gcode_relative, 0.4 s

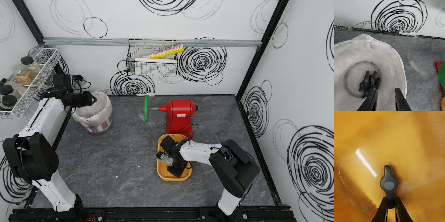R 206 -116 18, 3 4 -100, 86 -51 1, 12. L 489 311 237, 66 -25 -71, -7 -96 28, 26. Camera -133 -55 883, 64 -1 -76, -1 -100 1

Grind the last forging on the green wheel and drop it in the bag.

T1 G91 G1 X6.6 Y4.1 Z38.8 A1.1 B-1.3 C1.3 S0.0
T2 G91 G1 X-25.4 Y-37.2 Z-3.7 A-7.8 B0.0 C-6.9 S27.4
